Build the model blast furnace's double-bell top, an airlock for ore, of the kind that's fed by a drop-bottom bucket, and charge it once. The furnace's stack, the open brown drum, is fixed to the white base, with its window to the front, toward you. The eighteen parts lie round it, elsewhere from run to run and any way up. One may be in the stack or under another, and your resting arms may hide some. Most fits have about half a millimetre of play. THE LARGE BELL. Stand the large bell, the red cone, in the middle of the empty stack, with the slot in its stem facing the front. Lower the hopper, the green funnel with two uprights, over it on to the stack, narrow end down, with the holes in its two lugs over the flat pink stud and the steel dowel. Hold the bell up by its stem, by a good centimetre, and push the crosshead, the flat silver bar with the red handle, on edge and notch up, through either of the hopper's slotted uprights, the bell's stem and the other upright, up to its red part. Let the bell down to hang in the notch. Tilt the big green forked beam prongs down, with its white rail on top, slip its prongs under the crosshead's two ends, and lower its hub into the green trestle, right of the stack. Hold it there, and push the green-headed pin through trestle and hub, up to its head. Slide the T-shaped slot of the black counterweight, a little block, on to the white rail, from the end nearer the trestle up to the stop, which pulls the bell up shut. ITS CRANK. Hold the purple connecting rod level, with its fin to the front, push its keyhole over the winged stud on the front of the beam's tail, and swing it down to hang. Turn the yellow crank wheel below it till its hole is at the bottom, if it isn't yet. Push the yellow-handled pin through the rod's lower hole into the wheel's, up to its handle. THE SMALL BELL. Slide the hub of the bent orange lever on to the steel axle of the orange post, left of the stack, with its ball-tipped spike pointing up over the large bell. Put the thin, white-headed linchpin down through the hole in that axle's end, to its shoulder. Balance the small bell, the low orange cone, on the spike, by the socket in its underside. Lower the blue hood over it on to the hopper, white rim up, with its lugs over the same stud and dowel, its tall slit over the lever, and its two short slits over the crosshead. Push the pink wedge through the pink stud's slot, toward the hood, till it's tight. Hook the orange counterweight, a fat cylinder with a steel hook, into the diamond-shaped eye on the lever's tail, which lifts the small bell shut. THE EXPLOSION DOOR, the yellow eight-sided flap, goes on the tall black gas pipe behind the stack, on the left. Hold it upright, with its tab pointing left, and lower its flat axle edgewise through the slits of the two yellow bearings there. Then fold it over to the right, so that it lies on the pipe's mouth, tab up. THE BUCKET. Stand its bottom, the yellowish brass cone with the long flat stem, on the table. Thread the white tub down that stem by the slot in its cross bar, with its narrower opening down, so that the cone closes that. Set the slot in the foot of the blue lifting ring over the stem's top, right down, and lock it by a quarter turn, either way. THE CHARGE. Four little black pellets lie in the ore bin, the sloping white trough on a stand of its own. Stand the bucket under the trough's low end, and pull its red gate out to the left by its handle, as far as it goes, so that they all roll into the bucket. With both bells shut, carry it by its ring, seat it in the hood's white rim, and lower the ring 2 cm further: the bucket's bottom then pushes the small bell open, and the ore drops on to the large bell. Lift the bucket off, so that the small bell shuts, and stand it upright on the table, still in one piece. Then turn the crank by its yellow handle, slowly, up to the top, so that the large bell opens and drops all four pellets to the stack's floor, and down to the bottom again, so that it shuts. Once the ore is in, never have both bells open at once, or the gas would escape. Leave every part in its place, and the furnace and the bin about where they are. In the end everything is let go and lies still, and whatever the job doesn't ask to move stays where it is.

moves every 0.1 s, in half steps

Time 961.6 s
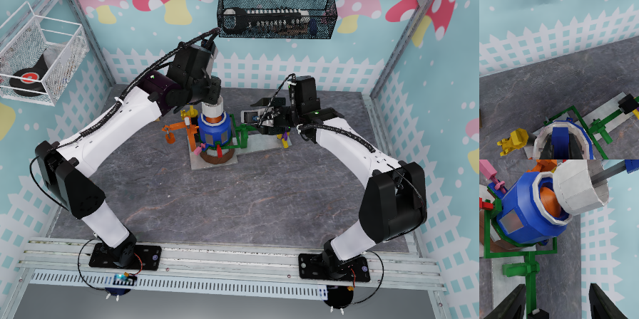C557 R510660389429550551499428569054 L480637401526558577594503466011

R474486505508488502500 L502472494513502489490
R476486505508490502500 L502466494515502489490
R478484505506490504500 L502460494515502487490
R480484505506492504500 L502458492515502487490
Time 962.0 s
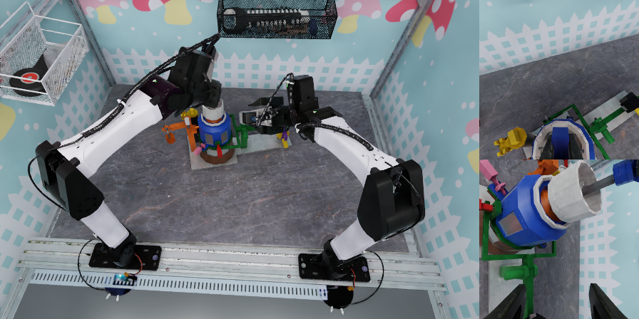C557 R509660389428549549497427568054 L480640401526558577594503466011

R482484505506492504500 L502456492515502489490
R484486503504494504500 L502454494513502489490
R484486503504494504500 L502454494513502489490
R484486503504494504500 L502456494513502489490
R484486503504494504500 L502456494513502489490
R484488503504494504500 L502456492513502489490
R486488503504496504500 L502456492513502489490
R486488503504496504500 L502456492513502489490
R486488503504496504500 L502458492513502489490
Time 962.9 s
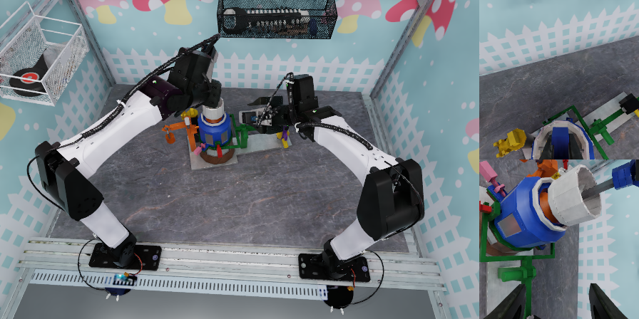C557 R508660389428549549496426568054 L480639402527557578594502466011

R486488503504496504500 L502458492511502489490
R486488503504496502500 L502458492511502489490
R488490503 L502456492511502489490
R488492503 L502456492512502491490
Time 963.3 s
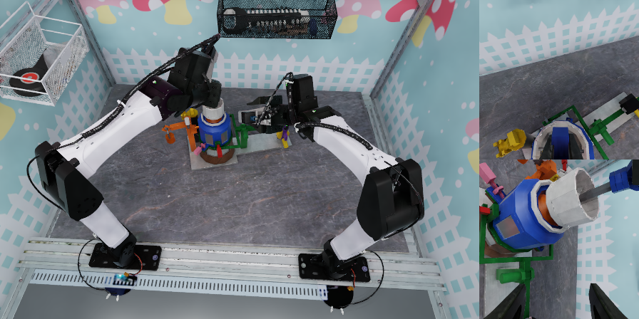C557 R508659389427548549496426567054 L480640402527557578594502466011

R490494503 L502456492512502491490
R490494503 L502456492512502491490
R492494502 L502456492511502489490
R492494502 L502456492511502489490
R492494502 L502458492512502491490
R492494502 L502462494512502491490
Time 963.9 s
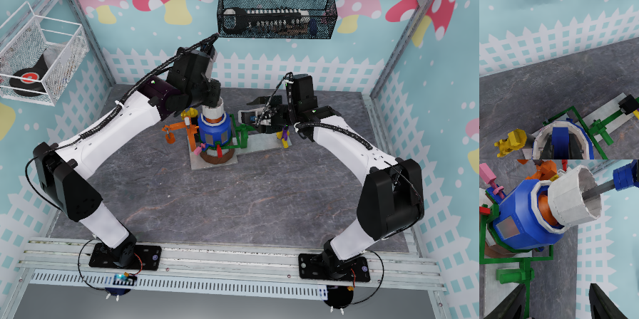C557 R508659389427548549496426567054 L480639401527556578594502466011

R492492502 L504464494510502491490
R492492502 L504466494510502491490
R494494500 L504466494510502491490
R496496500 L504466494510502491490
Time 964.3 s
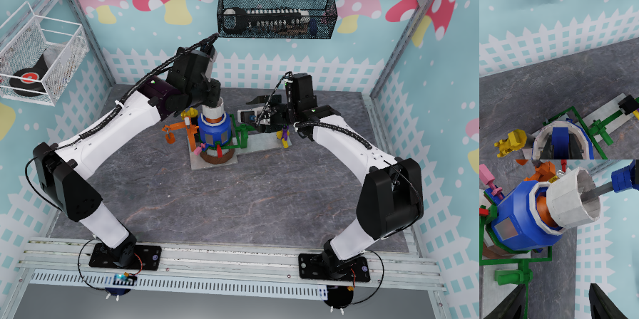C557 R507659390427548549496425567054 L480638401527556578594502466011

R496496500 L504466494510502491490
R496496500 L504466494510502491490
R496496500 L502470496510500493490
R496496500 L502482498506500496490
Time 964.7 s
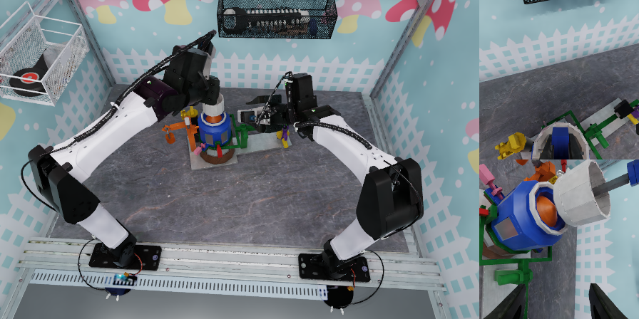C557 R507659390427548549496425566054 L480634400530552580594500465011

R496498500 L502496502
R496498500 L500506504
L500506502
L500506502
L500506504
L500506502
L500506502
L500506504
L500506504
L500506504
L500506504
L498512502
L496518502
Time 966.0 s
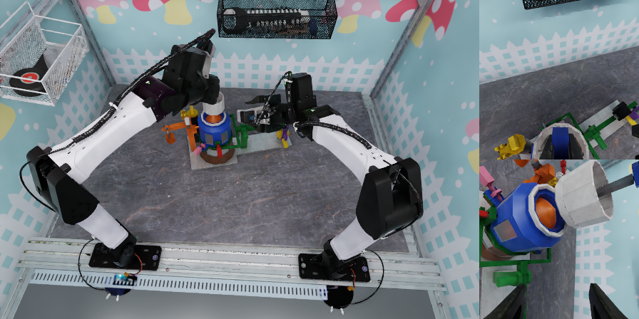C557 R507658390427547549496425566054 L480634400530551580594500465011

L494524500
L492524498
L494512498
L494500500
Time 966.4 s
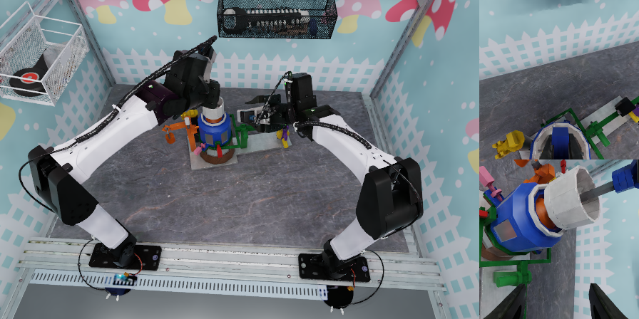C557 R507658390427547549496425566054 L480637400529553580594501465011

L496496500
L494498500
L494502500
L494504500
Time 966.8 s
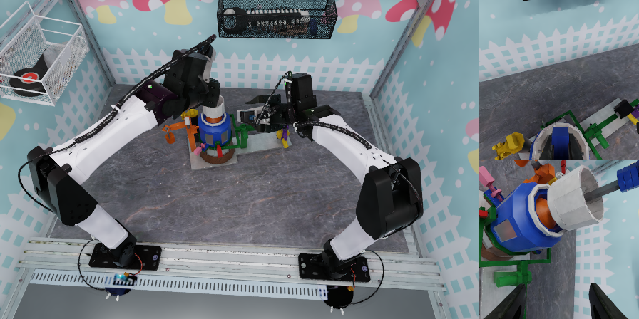C557 R507658390427547549496425566054 L480637400530552580594500465011

L494504500
L494504500
L494502500
L494502500
L494502500
L494502500
L494502500
L496504500
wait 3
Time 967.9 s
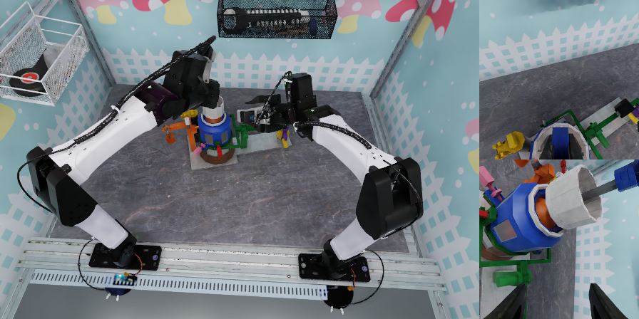C557 R507658390427547549496425566054 L480637400530552580594500465011

hold
L498506500
L498512500
L496516502
L498512502
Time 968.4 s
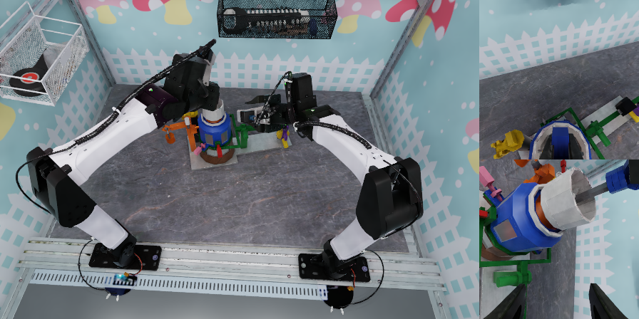C557 R507658390427547549496425566054 L480639400530553580594500465011

L498504504
L498498504
L498496504
L496498502
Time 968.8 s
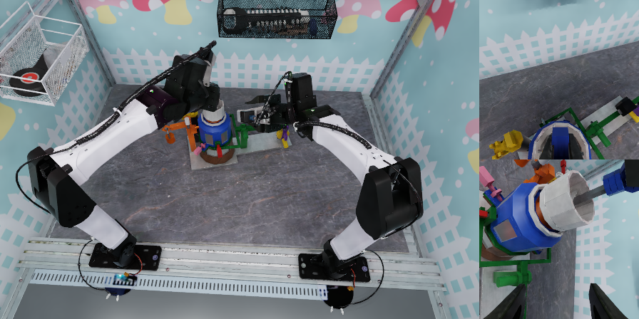C557 R507658390427547549496425566054 L480640400530552580594500465011

L496498502
L496500502
L496500502
L496500502
L496500502
L496500502
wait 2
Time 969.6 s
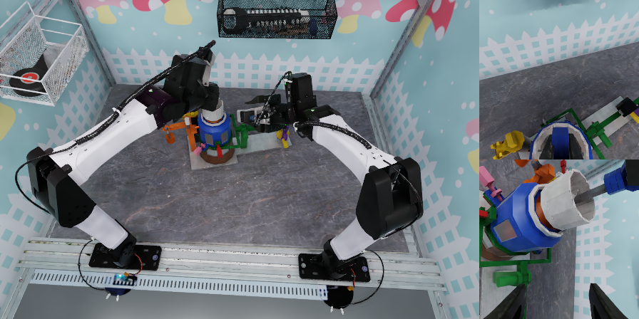C557 R507658390427547549496425566054 L480639400530552580594500465012

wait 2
L502506500
L502512500
L502512498
L504514498
L504512498
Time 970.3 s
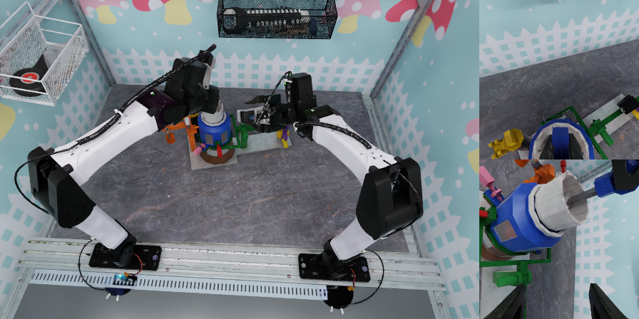C557 R507658390427547549496425566054 L479642400530553580594501465012

L506508498
L504504498
L504500500
hold
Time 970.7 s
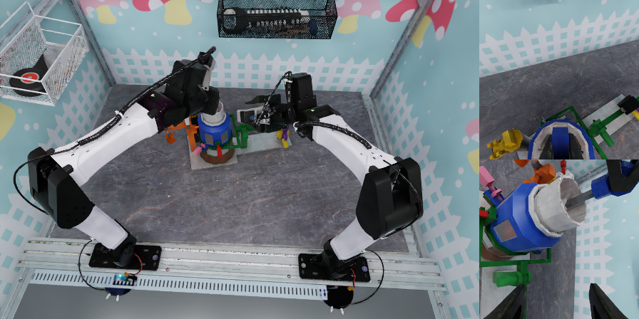C557 R507658390427547549496425566054 L479643400530552580594500465012

hold
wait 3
L500506500
L500510500
L500514500
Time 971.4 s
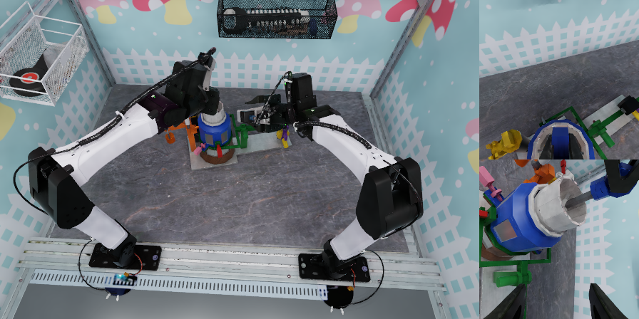C557 R507658390427547549496425566054 L480643400530551580594500465012

L500516498
L500520498
L500524498
L500524498
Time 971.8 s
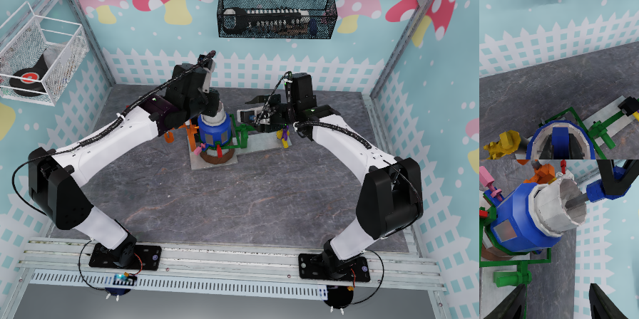C557 R507658390427547549496425566054 L480645400530550581594500465012

L500524498
L498524496
L498524496
L498520496
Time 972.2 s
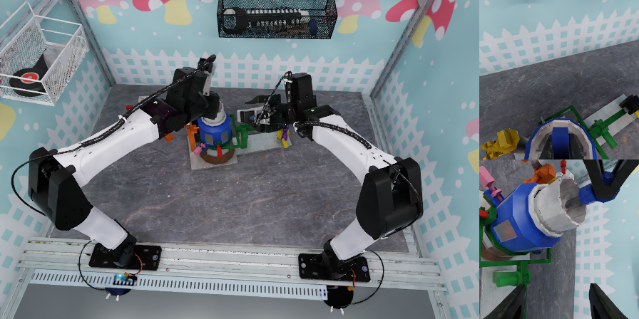C557 R507658390427547549496425566054 L479647400530551581594500465012

L500514498
L500510498
L500512498
L500512496
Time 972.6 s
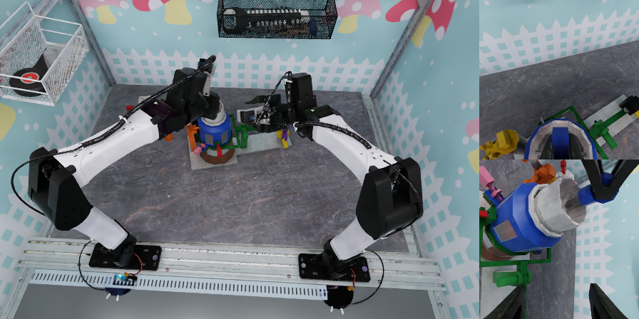C557 R507658390427547549496425566054 L480647400530550581594500465012

L500512496
L498512496
L498512496
L500512496
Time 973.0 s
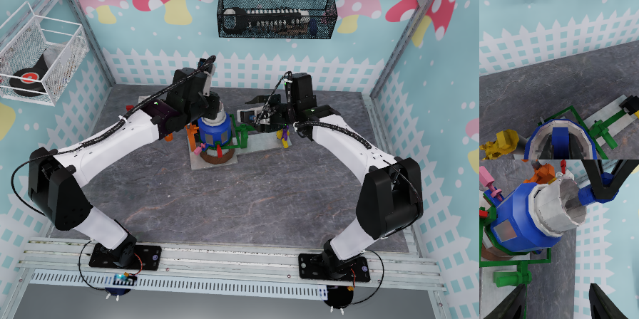C557 R507658390427547549496425566054 L480647400530550581594500465012

L500512496
L498512496
L500512496
L500512496
L498516496
L498518496
L500518496
L500516496
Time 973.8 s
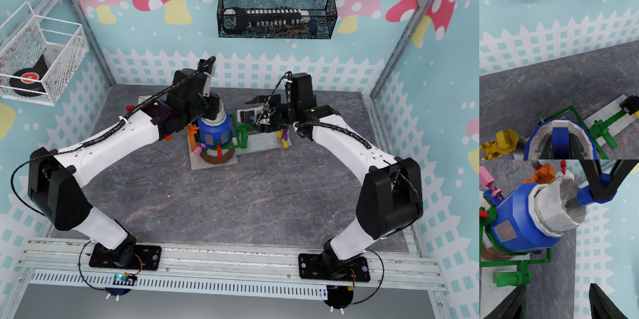C557 R507658390427547549496425566054 L480647400530550581594500465012

L498516498
L498516496
L500516496
L498516496
L498516496
L498516496
L498516496
L498516496
L498514496
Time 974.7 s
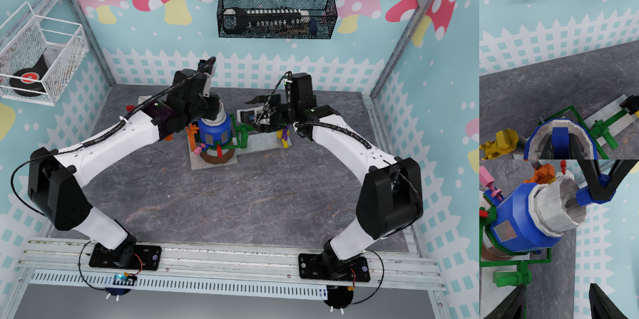C557 R507658390427547549496425566054 L479648400530550581594500465012

L500512496
L500512496
L500510496
L500512498
L498512498
L500512498
L500512498
L500512498
L500512498
L500512498
L500504498
L500494498
L500486500
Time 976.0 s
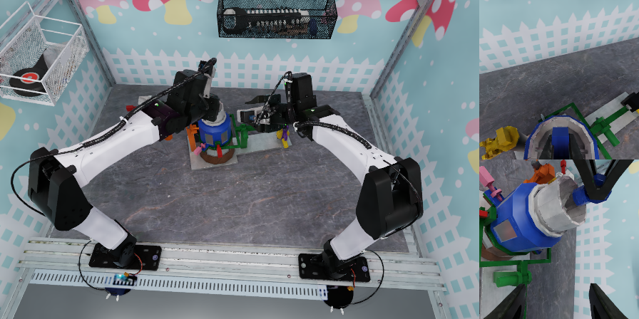C557 R507658390427547549496425566054 L479649400530551580594501465012

L500476500
L502470502
L504466504
L504464504
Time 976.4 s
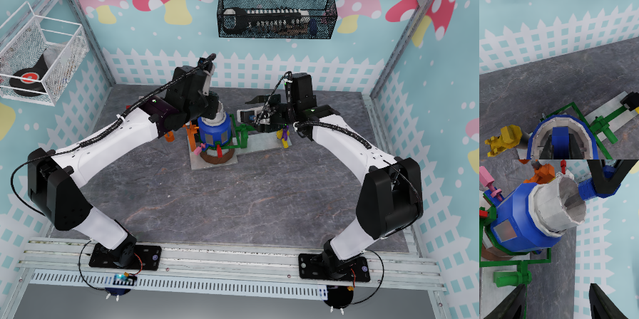C557 R507658390427547549496425566054 L479646399529552580594501465012

L504466506
L504470506
L504470506
L506470506
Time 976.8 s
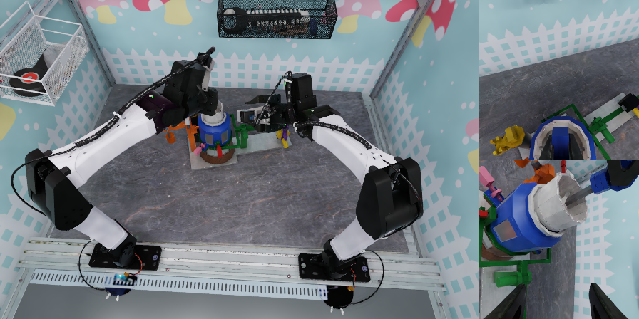C557 R507658390427547549496425566054 L479642399529553580594501465012

L506462508
L507454510
L507450510504500496490
L506452508
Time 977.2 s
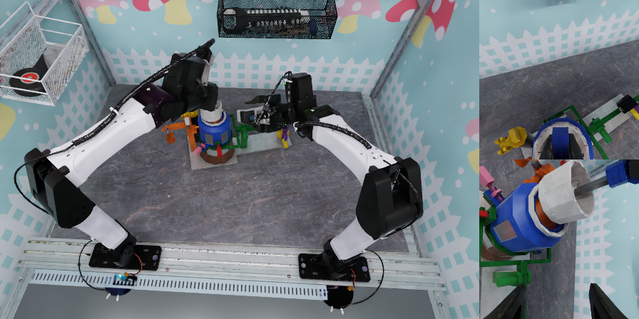C557 R507658390427547549496425566054 L479638399529553580594501465012

L506454508
L506466508
L506476508
L506486508
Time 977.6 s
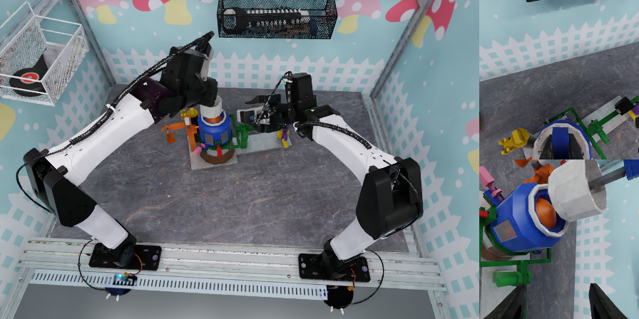C557 R507658390427547549496425566054 L479635399529553579594501465012

L507486510
L507482510504500496490
L509480510506500496490
L509480510506500496490
L509480512506500496490
L509480512506500496490
L509480512506500496490
L509480512506500496490
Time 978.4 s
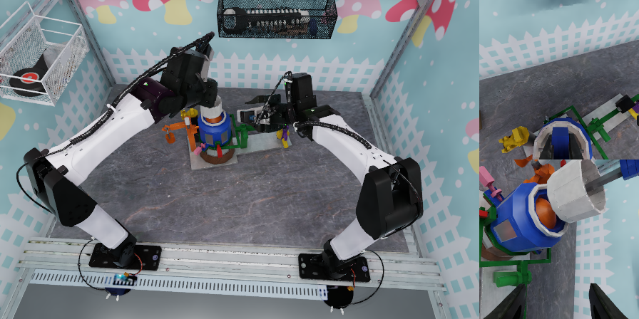C557 R507658390427547549496425566054 L479635399529554579594502465012

L509480512506500496490
L507480510506500496490
L504482506506500496490
L502486504504500496490
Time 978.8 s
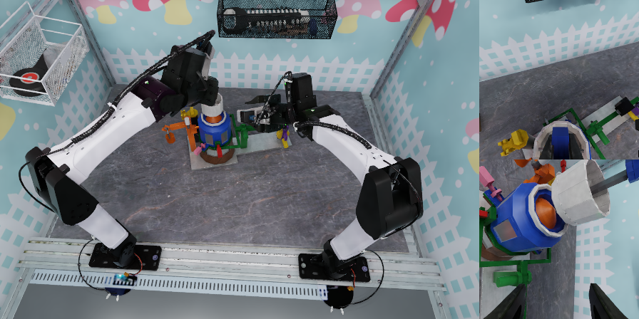C557 R507658390427547549496425566054 L479634399529553579594501465012

L502488504
L502488504
L502488504
L502488504
L502490504
L502492504
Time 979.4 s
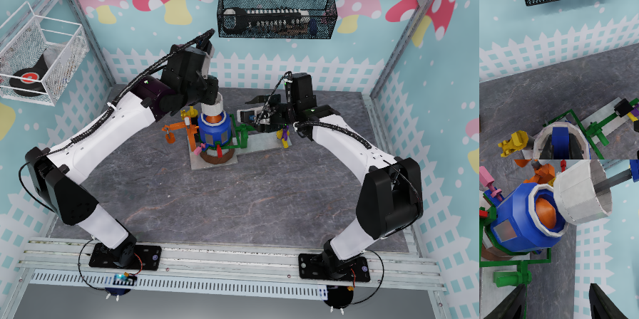C557 R507658390427547549496425566054 L479634399529553580594501465012

L502494504
L502494504
L502494504
L502494504
L502494504
L502494502
L500496502
hold
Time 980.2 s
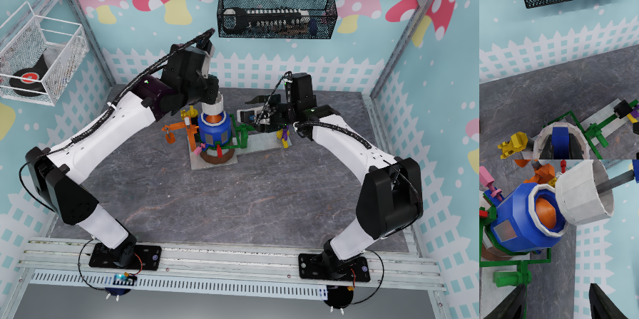C557 R507658390427547549496425566054 L480633400529552580594501465012

hold
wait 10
R516500493494508504500 L476484493500490500490
R531502484488518507500 L449466489500482500490
R545502477484526509500 L429452486500474500490
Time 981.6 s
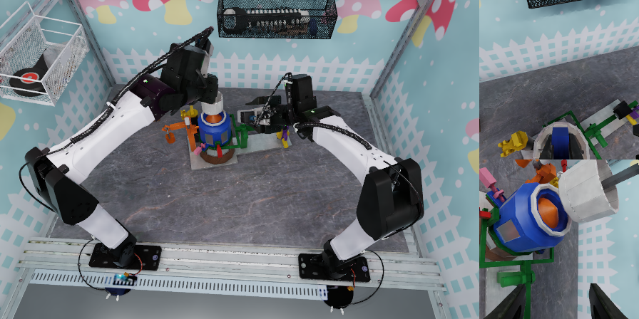C557 R507659388427548549498427569054 L478632400528552581595500467012

R555498473482532509500 L411438481502468502490
R563492476482536509500 L399434478502464502490
R565498478482538509500 L396440474500464504490
R565508476478540509500 L394446474498462504490
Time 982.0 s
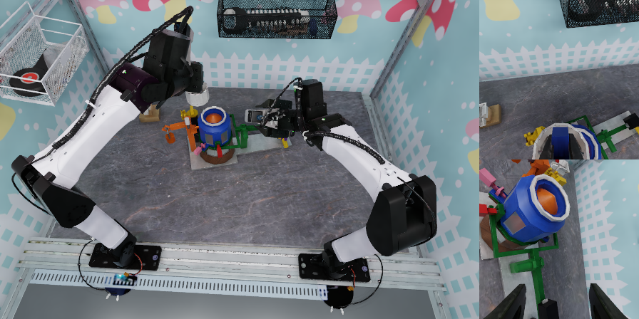C557 R514657384432548555511432573054 L467621398517550585598498481012

R565512476476540507500 L394454472496462506490
R565510478478540507500 L396458472494464506490
R567510478478540509500 L396460470494462508490
R567512474478540509500 L396462470494462508490
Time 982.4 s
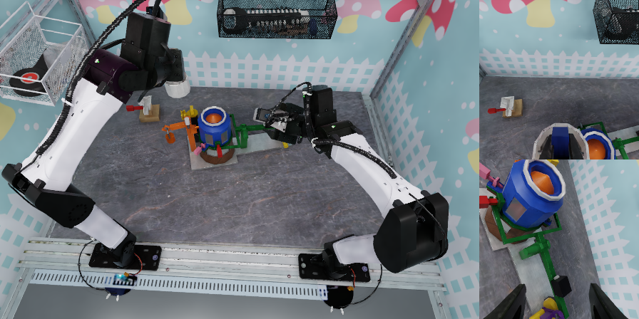C557 R520657381439551561526440576054 L455611395504548588600496497012

R565512474478538509500 L398470472492462508490
R567512472476540509500 L398506476491462511490
R572514470474542509500 L399542478487462511490
R565516472476538507500 L415558479485468511490
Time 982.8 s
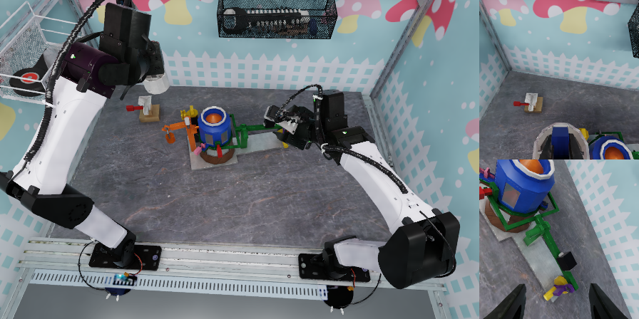C557 R528656377447554566541448575054 L441609393489549587599497514012

R563518472476538507500 L425566476488472509490
R560520471476538507500 L431566476494474506490
R562522470476538507500 L435572478498474506490
R564518468478538507500 L437568484502474504490
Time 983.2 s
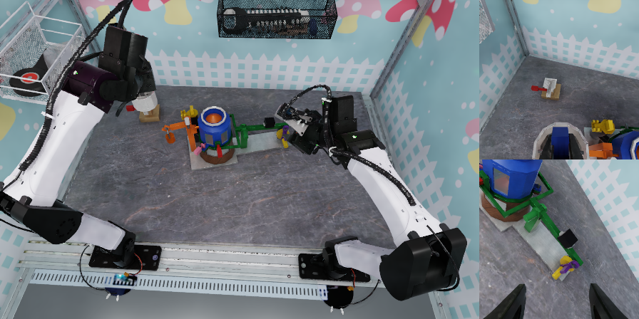C557 R535656374456558568554457572054 L432621389479553582597500524012

R564518468478538507500 L441566489504474504490
R564518468478538507500 L441566491506476504490
R562520466476538507500 L441566491506476504490
R562518466476538509500 L441568489506476504490
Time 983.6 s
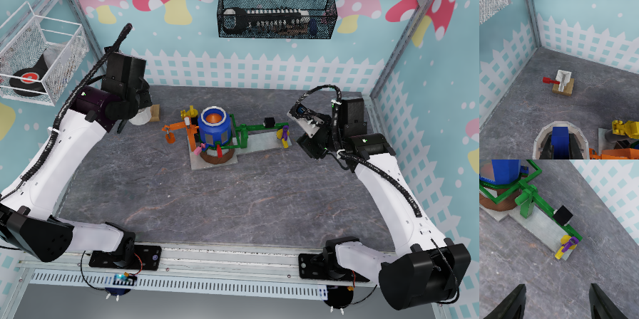C557 R542657371464563569567466566054 L425633387471554580594500534012

R560516467478538509500 L441566491506476504490
R560510467480538509500 L441568489504476504490
R560506467480538507500 L441568489504476504490
R560502467480536507500 L443568487504476504490
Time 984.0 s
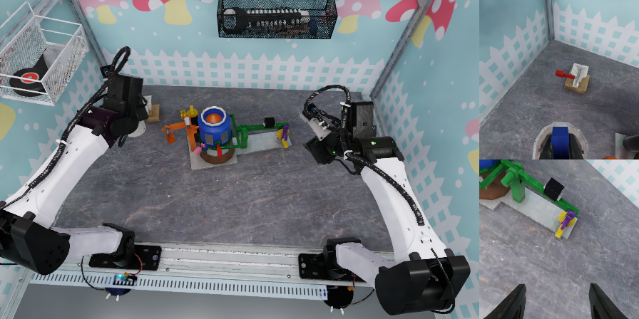C557 R550659367473569567578476557054 L418646386464553577591500542012

R560498469482536507500 L443570487504476504490
R558496467484536509500 L443570485504476504490
R556496467484536509500 L443570485504476506490
R554496467484536507500 L443570485504476506490
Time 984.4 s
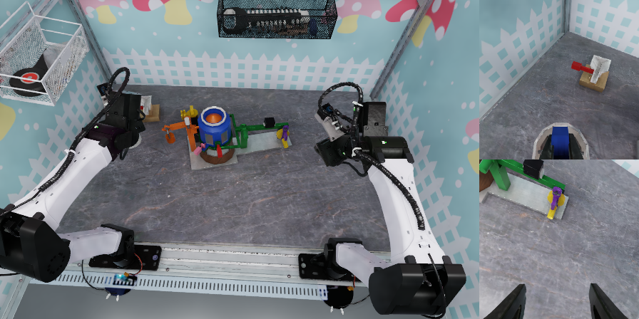C557 R558659364481574564588484546054 L411658384457553573586500550012

R552496467484534507500 L441570485504476506490
R550498467484532507500 L441568485504476506490
R550500467484532507500 L443570485504476506490
R546500469484530507500 L449566485504478504490
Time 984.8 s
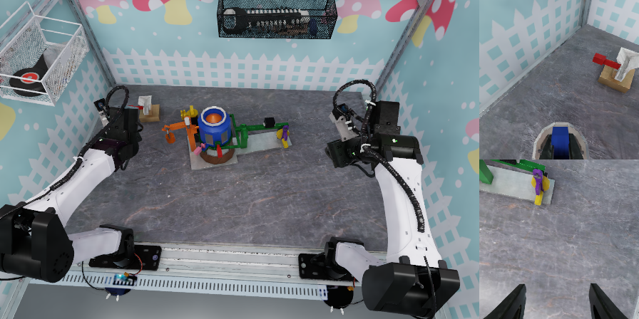C557 R565659361487579561594490533054 L404671383451553569581500558012

R538500472486526507500 L455562487502480504490
R525500479490518505500 L467542490502486506490
R523502479490518505500 L473540491500488506490
R525502481490518505500 L475540489498490506490
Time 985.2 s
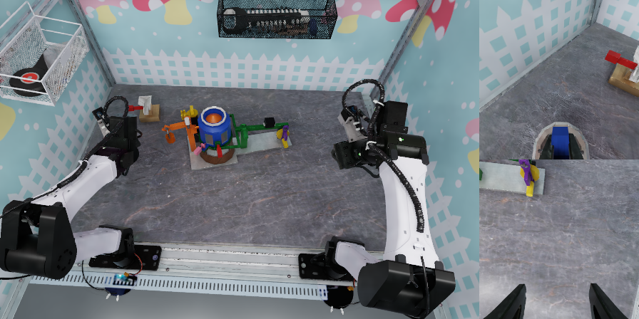C557 R568659358491581557597494525054 L401677382448551568578497562012

R531500482490520505500 L475544487496488506490
R523498485492516502500 L477540485494490506490
R521498485492514502500 L481534485494492506490
R519498483492514502500 L483528485496492506490
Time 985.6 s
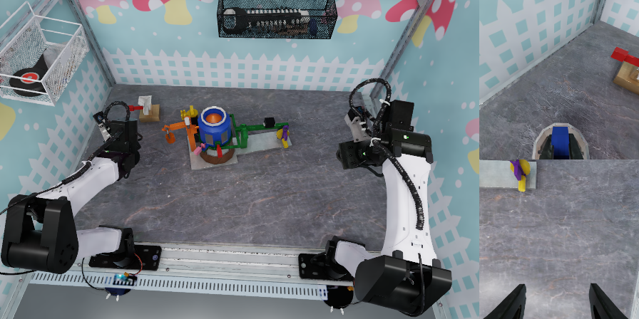C557 R571659357493583555598496518054 L400681383447551568577497563012

R525500483492516502500 L485532485494492506490
R519500485494514502500 L485530483492492506490
R519500485494512502500 L485528483492492506490
R519498487494512502500 L485526483492492506490
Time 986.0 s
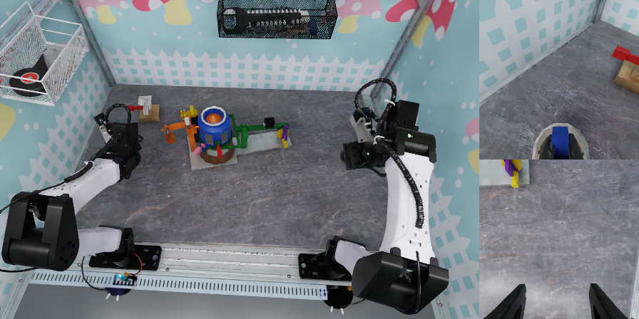C557 R574659356495585553599498513054 L399682383447550568577496563012

R517498489494512502500 L485524481492492506490
R511498489496510502500 L485524481490494507490
R509500489496508502500 L485522479490494507490
R509498489498508500500 L485520479490494507490
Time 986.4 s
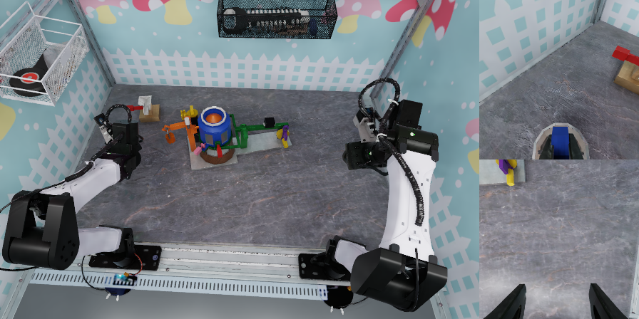C557 R575659355496586551599499510054 L399683383447550568577496563012

R508498492498506500500 L485522479490494507490
R506496494 L485520479490494507490
R506496494 L485520479490494507490
R506496494 L485520481490494507490
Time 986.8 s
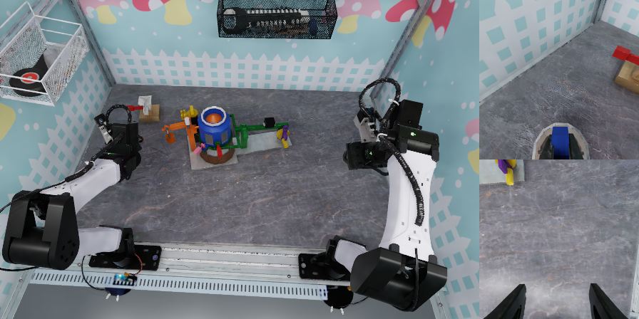C557 R575659355496586551599499510054 L399683383447550568577496564012

R506498494 L485520481490494507490
R506498494 L485520481490494507490
R506498496 L487520481490494507490
R506496496 L485520481490494507490
R506496496 L487518481490494507490
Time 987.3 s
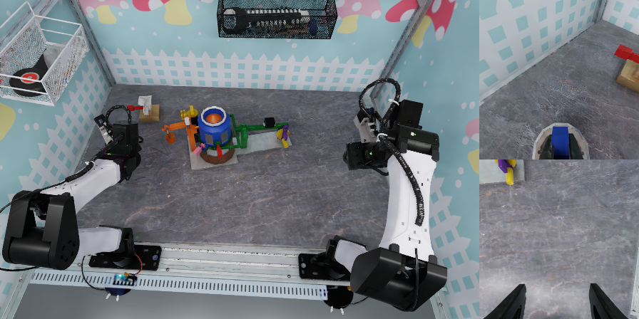C557 R575659355495586551600499510054 L399683383446550568577496564012

R506498496 L489516483492494506490
R506498496 L489516483492494506490
R506498496 L489516485492496506490
R506498496 L491516484492496506490
